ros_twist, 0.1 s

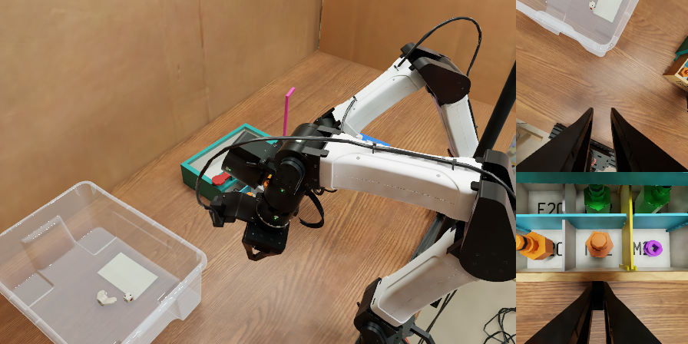R 364 14 31, 44 -5 -90, -6 -100 2, 12. L 238 305 193, 26 12 -96, 46 -89 1, 25. Camera -44 666 779, 46 -60 -66, -79 -61 0

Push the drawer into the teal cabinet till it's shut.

right_twist: {linear: {x: 0.016, y: 0.001, z: 0.000}, angular: {x: 0.00, y: 0.00, z: 0.00}}
right_gripper: {position: 0.000}
left_twist: {linear: {x: 0.000, y: 0.000, z: 0.000}, angular: {x: 0.00, y: 0.00, z: 0.00}}
left_gripper: {position: 0.024}
